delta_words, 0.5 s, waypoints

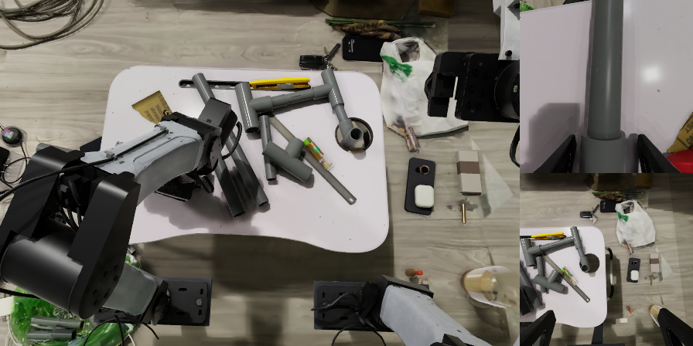R 249 408 217, 2 87 49, 100 1 -6, 95. L -198 716 190, -51 86 7, 19 3 98, 57. Camera 734, -2 96 26, 100 2 0

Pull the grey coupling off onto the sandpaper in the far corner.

L away 1 tipaway 1 close 40
